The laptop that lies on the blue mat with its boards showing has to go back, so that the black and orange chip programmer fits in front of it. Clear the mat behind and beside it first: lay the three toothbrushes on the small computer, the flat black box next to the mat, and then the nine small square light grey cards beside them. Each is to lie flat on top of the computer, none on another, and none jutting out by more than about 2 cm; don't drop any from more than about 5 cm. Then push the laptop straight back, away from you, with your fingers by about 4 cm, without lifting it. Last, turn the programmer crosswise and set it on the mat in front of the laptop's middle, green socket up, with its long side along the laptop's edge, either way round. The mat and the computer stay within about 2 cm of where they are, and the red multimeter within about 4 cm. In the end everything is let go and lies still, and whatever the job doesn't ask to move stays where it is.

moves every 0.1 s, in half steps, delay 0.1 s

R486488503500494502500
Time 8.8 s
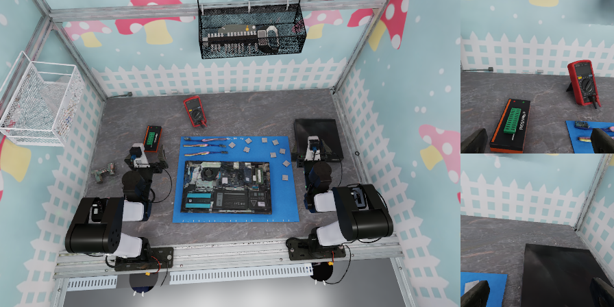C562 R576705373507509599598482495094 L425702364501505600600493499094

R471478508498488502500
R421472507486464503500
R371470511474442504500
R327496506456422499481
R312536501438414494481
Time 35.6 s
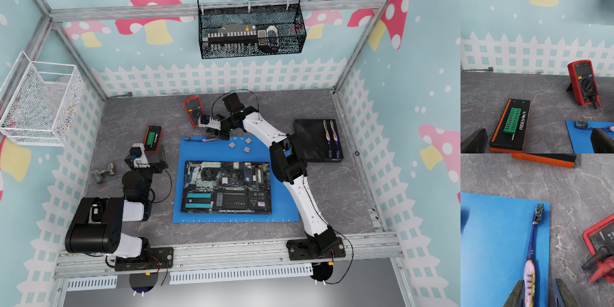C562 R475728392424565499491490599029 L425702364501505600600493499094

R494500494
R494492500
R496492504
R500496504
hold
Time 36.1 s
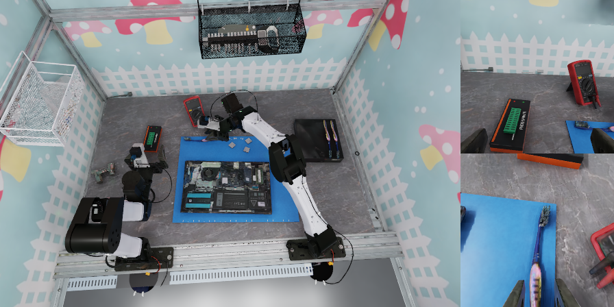C562 R474728391424565497489492599029 L425702364501505600600493499094

R502504502
R502504502
R502504502
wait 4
R502506502
R502512502502502500500
R502516504
R502522502
R502520504
R502520504
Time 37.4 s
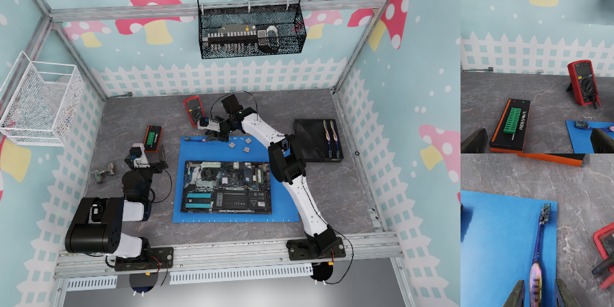C562 R474730391424565498489491599029 L425702364501505600600493499094

R502524502
R502526502
R502526500
R504528500498504498500
R504528500
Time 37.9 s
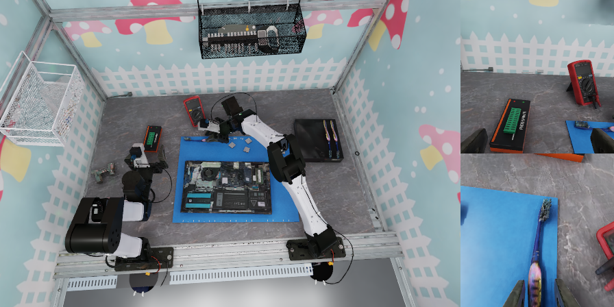C562 R474733391424565498489491599029 L425702364501505600600493499094

R504526500
R504524502
R504526500
R500500500500500500500
R500500500
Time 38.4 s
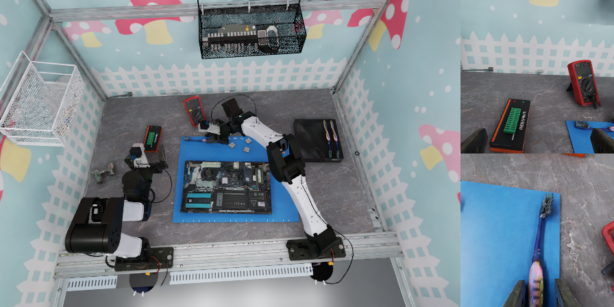C562 R474735391423564498489490599029 L425702364501505600600493499094

hold
hold
hold
hold
R500502500500500500470
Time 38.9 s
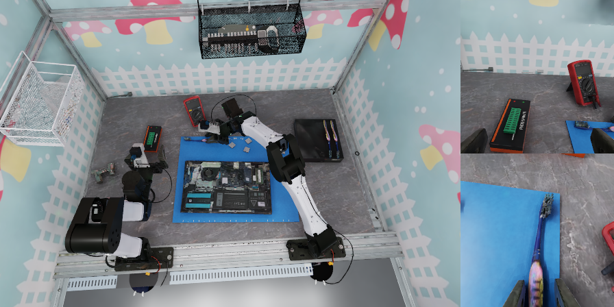C562 R474735391423564498489491599029 L425702364501505600600493499094

R500504500500500500470
R500504500500500500485
R500506500500500500485
R500480504504500502485
R498456506506500502490
R518438505506508502490
R538424504506516504490
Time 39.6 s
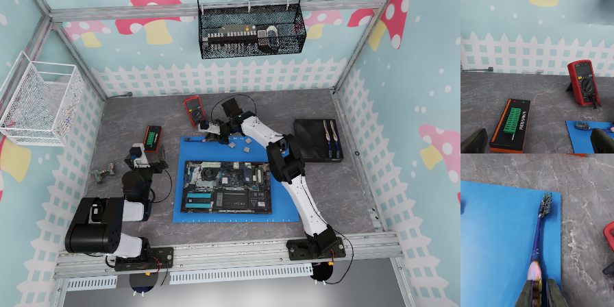C562 R474735391424565497489491599015 L425702364501505600600493499094

R588404503506536504490
R626378509512554505490
R657378527518568507490
R666388544522576509490
R664420544522578509490
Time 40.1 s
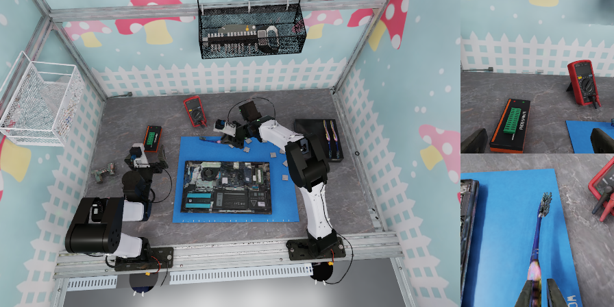C562 R495725385427567512512496599015 L425702364501505600600493499094

R664448536518578507490
R667462530516578505490
R669458528518578505490
R673450530520580503490
R675448528520580503490
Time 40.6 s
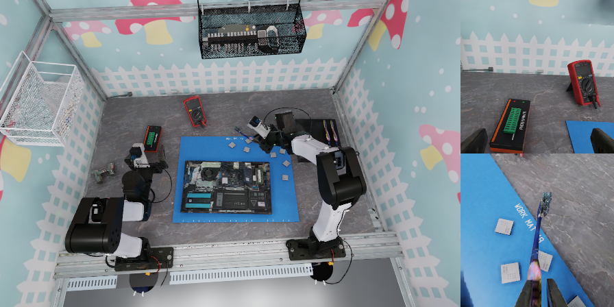C562 R528724386442568544556494583015 L425702364501505600600493499094

R677452526520578503490
R679458520518578501490
R681462515518578501490
R682462511516578499490
R682464509516578499490
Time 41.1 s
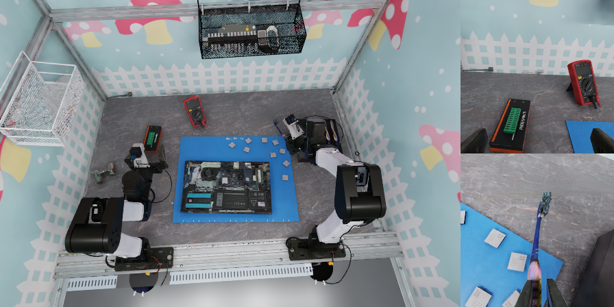C562 R563722387470568567588492547015 L425702364501505600600493499094

R682466509516578497490
R656484505514566497490
R628502501510556497490
R580506501510536497490
R546512503508522498490
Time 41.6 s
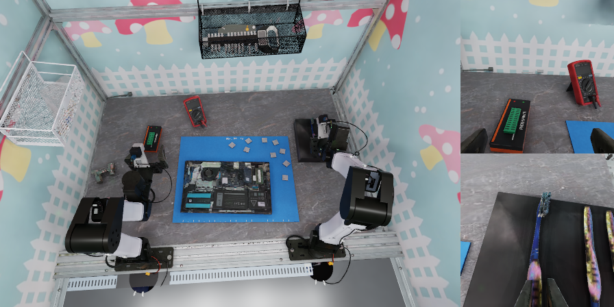C562 R592723388500568574599490509015 L425702364501505600600493499094

R524502501510514499490
R518494503510510497490
R516492501510510497490
R516492501508508496490
R516492499508508498490
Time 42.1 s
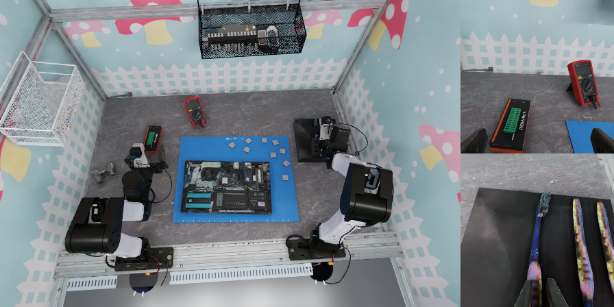C562 R595725388503567574599490505015 L425702364501505600600493499094

R514490499508508498490
R514490499508506498490
R512488501506506498490
R508488502
R504488502
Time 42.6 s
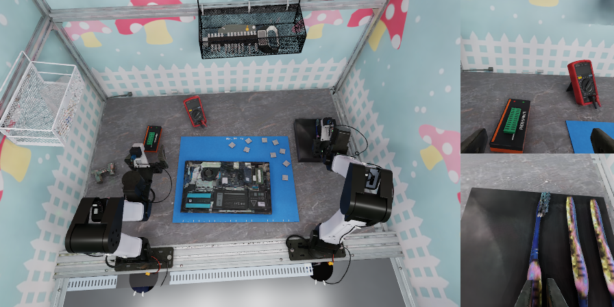C562 R596726387505566575599490502015 L425702364501505600600493499094

R500488502
R498490502
R498490502
R498492502
R498496502
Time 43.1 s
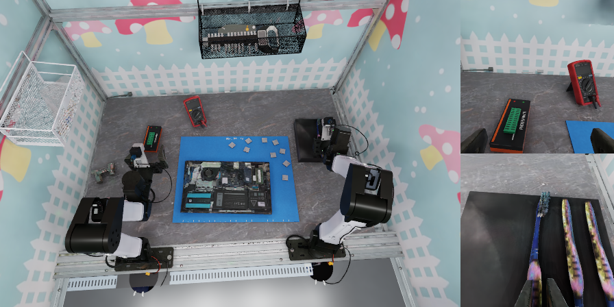C562 R597725388506565576599489501015 L425702364501505600600493499094

hold
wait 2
R500504500500500500514
R500508500500500500510
R500510500500500500508
R500514498
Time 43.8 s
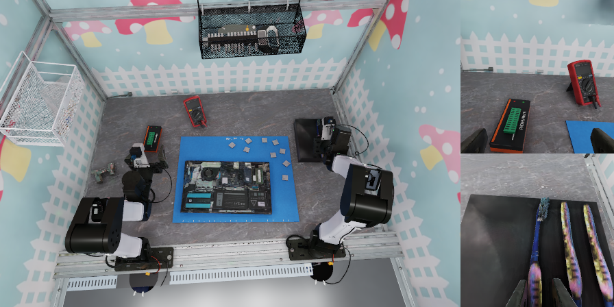C562 R597724388507564577599489500025 L425702364501505600600493499094

R500494502500500500500
R500470504500500498500
R498446502500498500500
R496422500498496500500
R473422486486484501500
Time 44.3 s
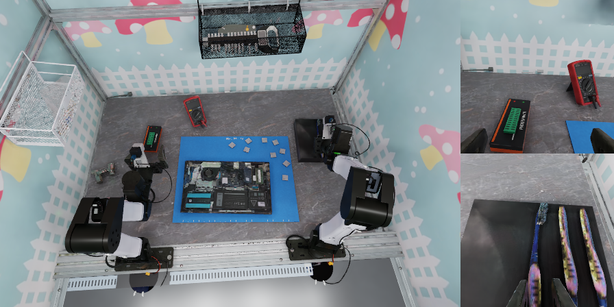C562 R597719388507563578599489500024 L425702364501505600600493499094

R448440467470472502500
R415490439446454501507
R390530420428440500507
R369556402418428493510
R368562392414424489506
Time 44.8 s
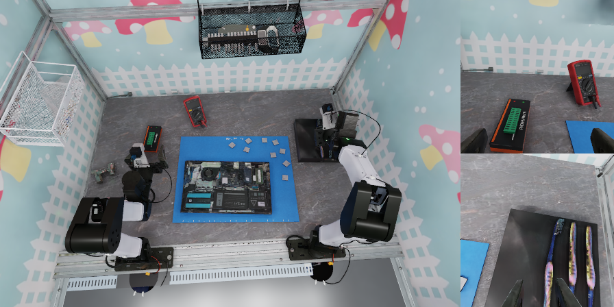C562 R587706385495573568597489519032 L425702364501505600600493499094

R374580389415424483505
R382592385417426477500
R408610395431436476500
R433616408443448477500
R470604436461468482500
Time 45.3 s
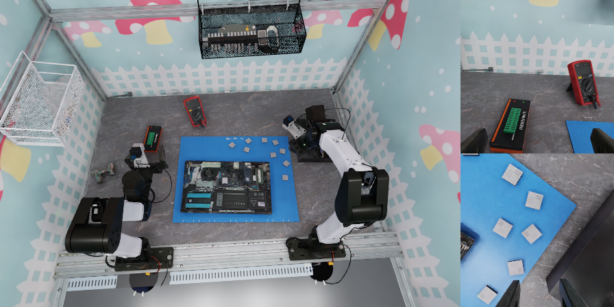C562 R563718371483594529578496562038 L425702364501505600600493499094

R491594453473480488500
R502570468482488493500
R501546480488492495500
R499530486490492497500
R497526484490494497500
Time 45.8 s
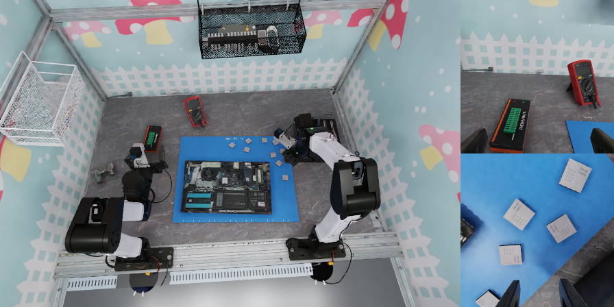C562 R561729366486597518573498569038 L425702364501505600600493499094

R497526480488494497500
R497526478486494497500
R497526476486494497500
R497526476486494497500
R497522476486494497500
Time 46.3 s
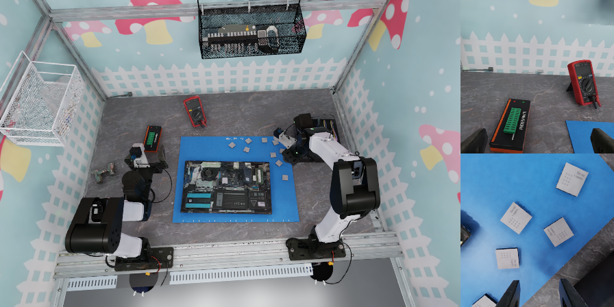C562 R561730367486597519572497569038 L425702364501505600600493499094

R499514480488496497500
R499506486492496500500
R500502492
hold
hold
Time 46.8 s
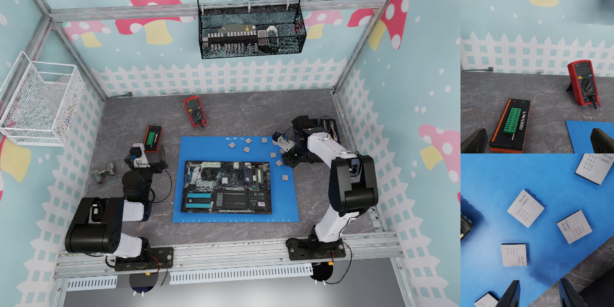C562 R561733364487598513570500571038 L425702364501505600600493499094

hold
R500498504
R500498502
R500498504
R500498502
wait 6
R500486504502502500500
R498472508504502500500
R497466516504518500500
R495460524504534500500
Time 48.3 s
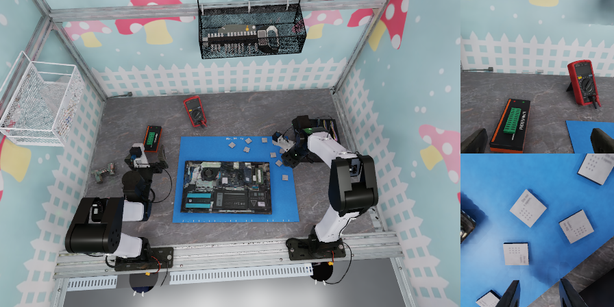C562 R560732364486598512570501571038 L425702364501505600600493499094

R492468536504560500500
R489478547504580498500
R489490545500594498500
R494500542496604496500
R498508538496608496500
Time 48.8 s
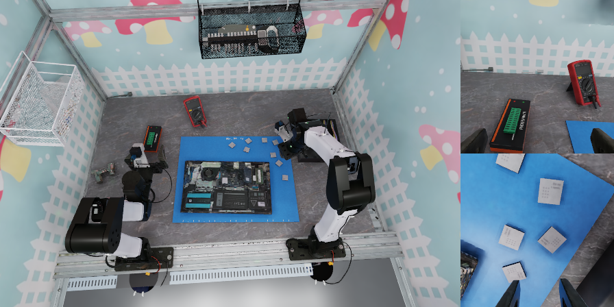C562 R558728370490598517591502542038 L425702364501505600600493499094

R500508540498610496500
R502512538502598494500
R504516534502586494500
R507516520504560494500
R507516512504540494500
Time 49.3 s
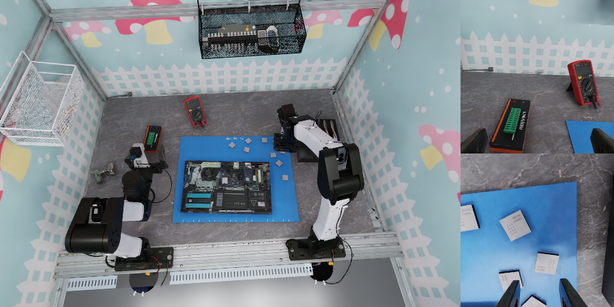C562 R556731377500599516599501489038 L425702364501505600600493499094

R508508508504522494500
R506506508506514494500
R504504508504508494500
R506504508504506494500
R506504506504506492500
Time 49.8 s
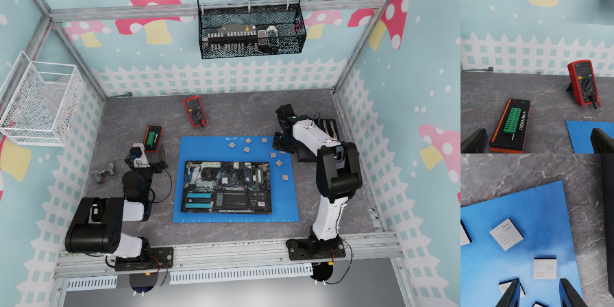C562 R556732377502599516597502478038 L425702364501505600600493499094

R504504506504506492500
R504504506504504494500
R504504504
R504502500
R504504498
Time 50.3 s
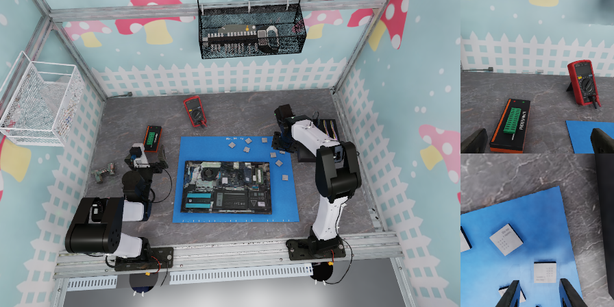C562 R556732378505598518597500476038 L425702364501505600600493499094

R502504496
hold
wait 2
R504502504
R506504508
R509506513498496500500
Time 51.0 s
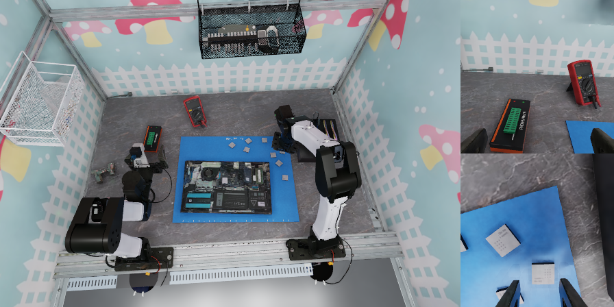C562 R557733378506598518597499475038 L425702364501505600600493499094

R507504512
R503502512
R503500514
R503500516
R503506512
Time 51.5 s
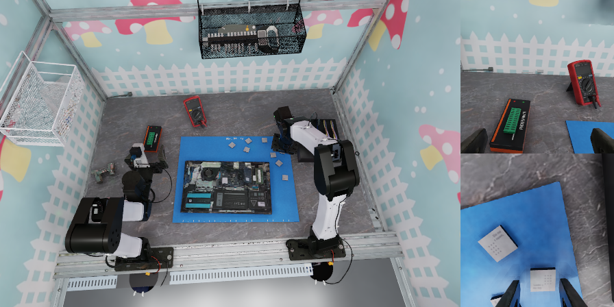C562 R557735378506598516597498476038 L425702364501505600600493499094

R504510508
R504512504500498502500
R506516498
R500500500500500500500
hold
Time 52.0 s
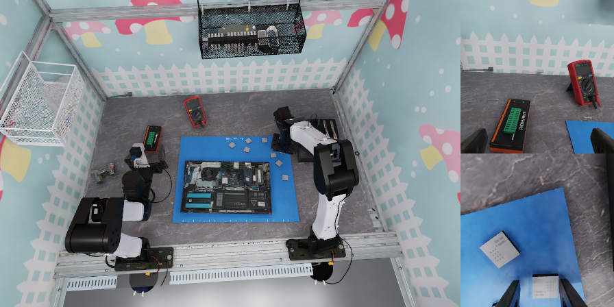C562 R557736379506598518597498476038 L425702364501505600600493499094

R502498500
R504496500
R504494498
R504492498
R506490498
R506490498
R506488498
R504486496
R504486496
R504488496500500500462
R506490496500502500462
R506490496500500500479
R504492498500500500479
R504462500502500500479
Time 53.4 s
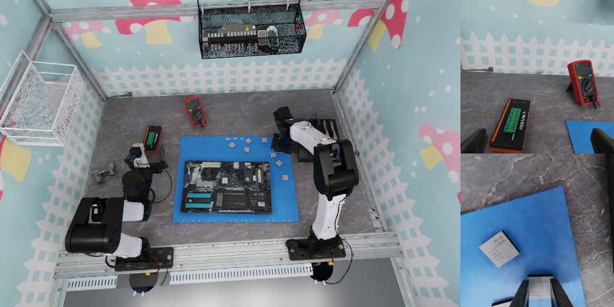C562 R557736379506598517597498476021 L425702364501505600600493499094

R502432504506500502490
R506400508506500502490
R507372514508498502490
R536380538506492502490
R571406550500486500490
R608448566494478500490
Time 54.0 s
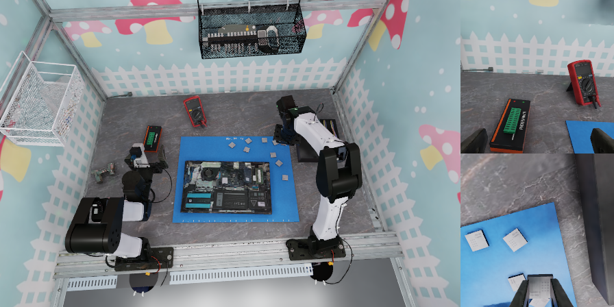C562 R559721383506598521597499477021 L425702364501505600600493499094

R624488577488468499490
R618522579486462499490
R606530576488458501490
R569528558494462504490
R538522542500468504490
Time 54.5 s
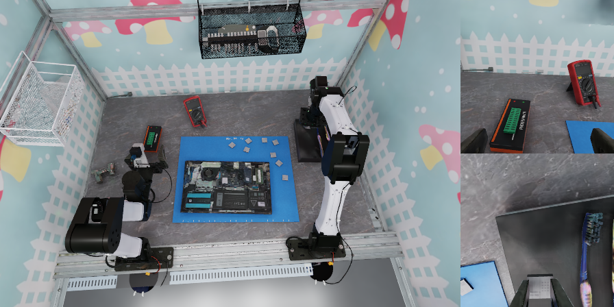C562 R585720401506598519599497487021 L425702364501505600600493499094

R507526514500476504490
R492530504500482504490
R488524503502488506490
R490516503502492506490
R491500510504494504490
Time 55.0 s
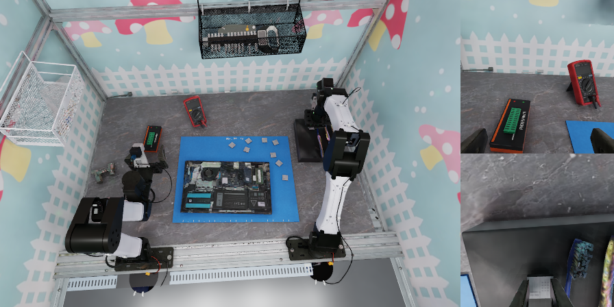C562 R590726402504599516600497495021 L425702364501505600600493499094

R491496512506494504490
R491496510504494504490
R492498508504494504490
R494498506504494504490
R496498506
